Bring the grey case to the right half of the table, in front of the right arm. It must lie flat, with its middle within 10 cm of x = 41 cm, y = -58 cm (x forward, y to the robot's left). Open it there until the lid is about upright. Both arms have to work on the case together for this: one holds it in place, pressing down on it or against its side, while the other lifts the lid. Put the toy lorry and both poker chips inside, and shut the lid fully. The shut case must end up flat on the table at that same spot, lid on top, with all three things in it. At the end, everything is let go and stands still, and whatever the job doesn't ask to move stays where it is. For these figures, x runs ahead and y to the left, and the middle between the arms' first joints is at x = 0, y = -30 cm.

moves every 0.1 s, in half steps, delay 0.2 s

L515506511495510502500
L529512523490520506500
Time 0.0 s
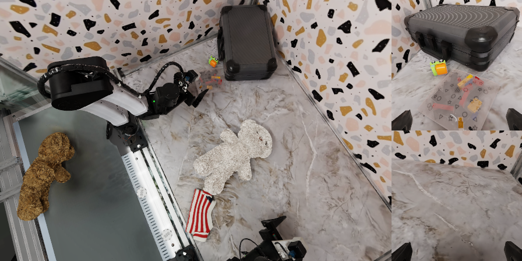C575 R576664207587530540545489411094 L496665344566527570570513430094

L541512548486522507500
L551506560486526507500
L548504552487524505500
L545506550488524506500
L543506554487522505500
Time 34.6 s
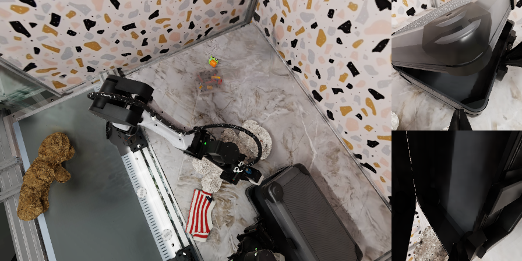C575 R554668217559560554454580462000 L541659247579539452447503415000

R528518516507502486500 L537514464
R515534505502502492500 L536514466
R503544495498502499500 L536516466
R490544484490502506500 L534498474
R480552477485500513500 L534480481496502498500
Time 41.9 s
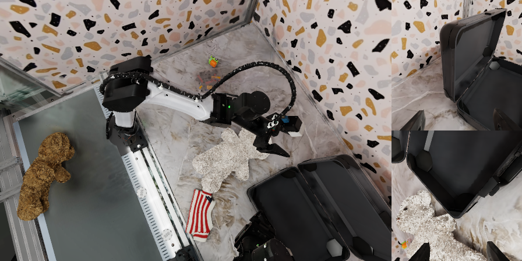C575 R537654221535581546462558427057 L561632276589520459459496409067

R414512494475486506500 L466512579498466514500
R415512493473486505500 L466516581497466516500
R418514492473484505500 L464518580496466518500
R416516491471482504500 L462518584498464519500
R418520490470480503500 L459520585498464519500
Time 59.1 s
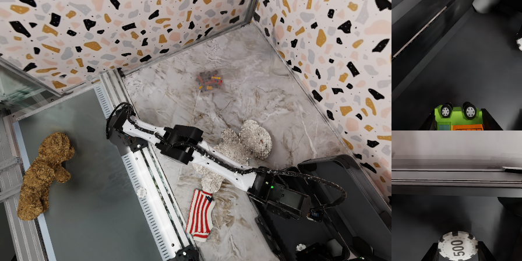C575 R586682189507600504411508455039 L575671225567569471457503410041

R496514505 L509548486
R496514505 L503552488
R496512505 L503548490
R498508504 L500552491
R499504502 L497562492500502504500
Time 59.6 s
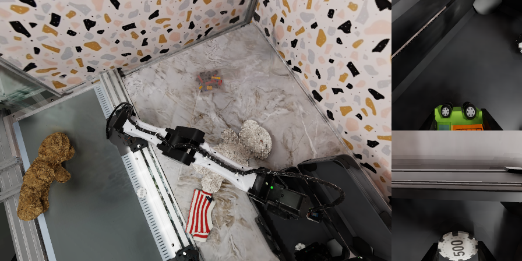C575 R586683189506600505411508455039 L577672225568567470457503410041

L494570495504502506500
L494568495503502508500
L494564495504502506500
R498500499500498500520 L494558495502502505520
R499500497500500500520 L494554495502502505520
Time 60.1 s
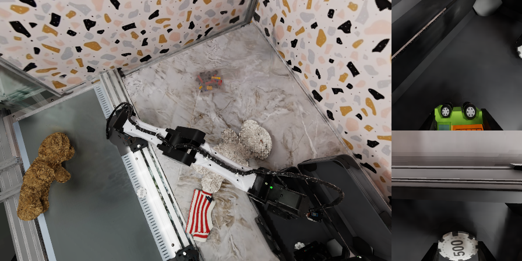C575 R586683189506600506411508455042 L577674225568567470457503410045

R499500497500500500513 L494554495502502505512
L491556496504502506500
L491552496504502506500
L490540497502502505500
L496518498
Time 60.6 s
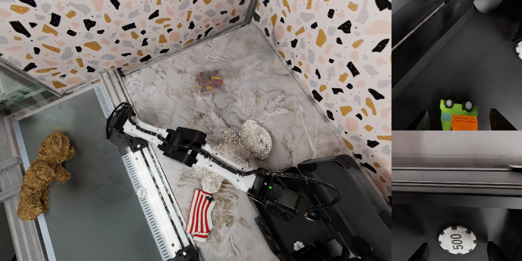C575 R585684189506600506411508455058 L576679224567568470456503410060

hold
L505486498
L504488500
L504490502
L504492502
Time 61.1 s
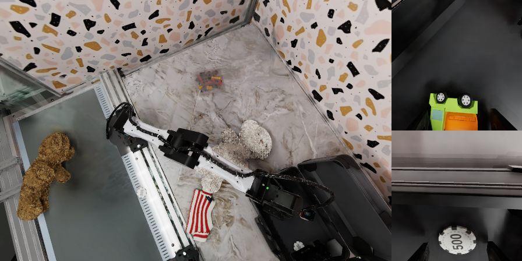C575 R585684189506600506411508455058 L576682224566569470456503410060

L502492501
L502492501
L502492501
L502492501
L501492498
L501492498
L501492498
L502492501
L502492501
L500494500
L500494500
L500494500
L500494500
L500494500
L500496500
L500496500
L500496500
L500496500
L500496500
L500496500
R490486497500500504500 L496484503501500503500
R479474497497500510500 L491474505502500505500
R474430494497500512500 L477434511504500506500
R478384496497500510500 L463398518504500506500
R481354513500494500500 L456358523
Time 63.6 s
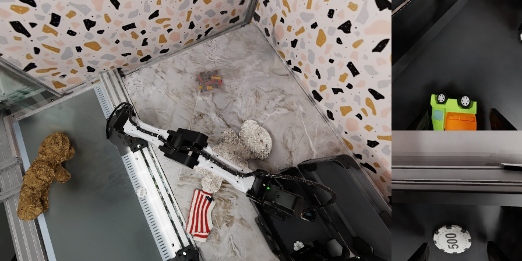C575 R583683188502600505411504455058 L575680224565570470456503410060

R472346526500488496500 L454338527500498500500
R449394542500482500500 L458368537500496500500
R435438557498476504500 L461408548502494501500
R430472564496472505500 L463442553503490504500
R448486544496480503500 L473484551505490509500
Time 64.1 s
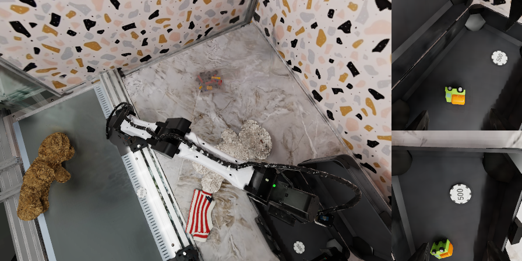C575 R581659194507600506414509449058 L569648227568565468455503411060

R447490541496480503500 L480500561503488508500
R444490544497480501500 L481506573504486506500
R435488553497476501500 L480504584502482505500
R446488543497480501500 L491488565498484499500
R449488542497482501500 L495482566498482495500
